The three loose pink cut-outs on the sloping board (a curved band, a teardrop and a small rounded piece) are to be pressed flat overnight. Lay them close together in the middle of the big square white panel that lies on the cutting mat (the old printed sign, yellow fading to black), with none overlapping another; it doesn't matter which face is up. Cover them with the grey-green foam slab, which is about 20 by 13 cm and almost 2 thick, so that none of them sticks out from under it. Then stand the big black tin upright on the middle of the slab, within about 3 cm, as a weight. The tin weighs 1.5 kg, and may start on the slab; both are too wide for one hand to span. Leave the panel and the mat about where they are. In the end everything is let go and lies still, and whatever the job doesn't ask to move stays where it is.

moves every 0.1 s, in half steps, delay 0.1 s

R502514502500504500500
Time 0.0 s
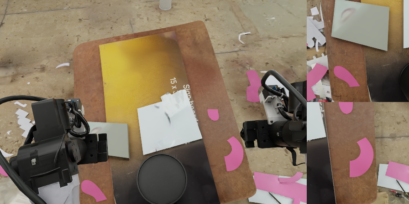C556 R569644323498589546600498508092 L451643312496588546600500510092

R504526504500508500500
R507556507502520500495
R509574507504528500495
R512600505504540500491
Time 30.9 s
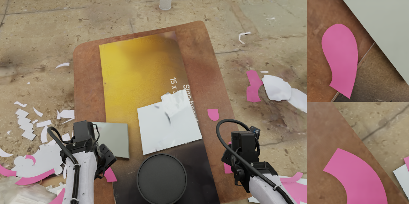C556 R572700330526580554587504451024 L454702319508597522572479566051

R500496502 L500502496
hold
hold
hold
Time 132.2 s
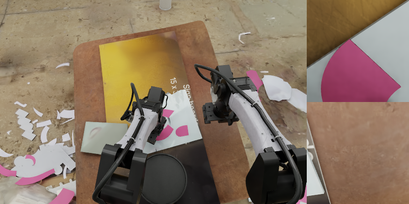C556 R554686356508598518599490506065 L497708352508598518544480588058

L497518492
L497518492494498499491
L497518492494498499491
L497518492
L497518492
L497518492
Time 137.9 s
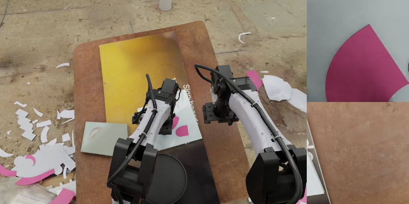C556 R554686356508598518599490506065 L507706359507598518504482598054

L449392491523536492500
L405394482527562492500
L365408478531580493500
L345434476535594493500
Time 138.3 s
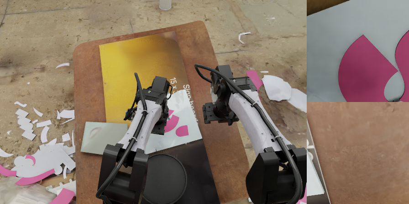C556 R554686356508598518599490506065 L495698356515597520524477594054

L350450475539604493500
L360460474543612494500
L366462474549614494500
L370462474555612495500
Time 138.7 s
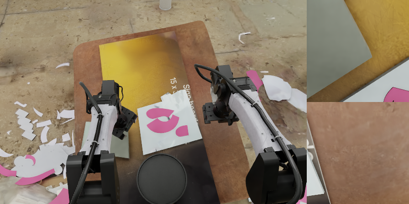C556 R554686356508598518599490506065 L467698352528593521559465572054

L372466475559610495500
L373478481562608497500
L370486493566606498500
L382488500568596500500
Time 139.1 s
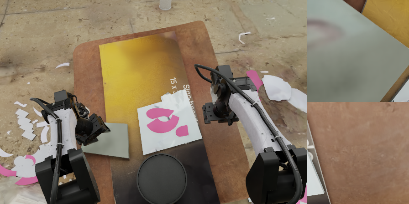C556 R554686356508598518599490506065 L445699345545587520581451532054

L393488507570586502500
L425482511562568503500
L447480513554552505500
L471472515542532506500
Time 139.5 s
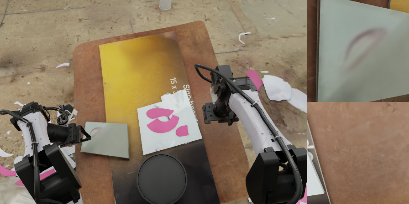C556 R554686356508598518599490506065 L431703344553582521584446496054

L483466515532518503500
L487464513524510502500
L487464511518504502500
L487468509516502501500
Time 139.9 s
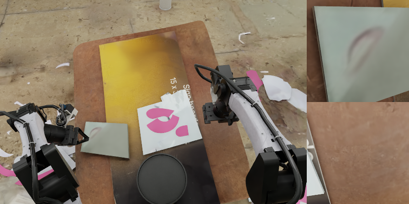C556 R554686356508598518599490506065 L430703344555581522584448482054

L487468509514500501500
L489472507512498501500
L493476505510498501500
L498480504508500501500
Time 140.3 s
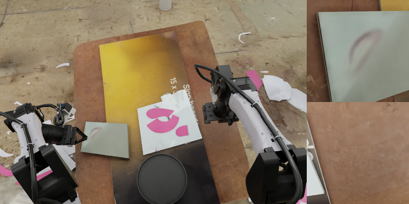C556 R554686356508598518599490506065 L428702345556579525583448480054

L500482504
L500482502
L498484502
L498486502
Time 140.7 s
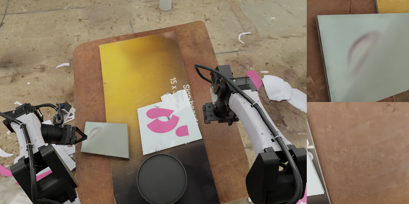C556 R554686356508598518599490506065 L429700345556579527583448479054

L500494500
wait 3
R480502498502498504500
R458504494501498506500
R419506487503496512500
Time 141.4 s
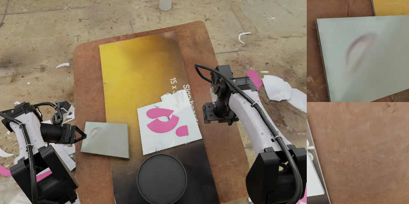C556 R553686356508598519599491506065 L428699346555579527583449478054

R382510478502494518500
R350508473504494526500
R336502470505496531500
R330500467505498533495
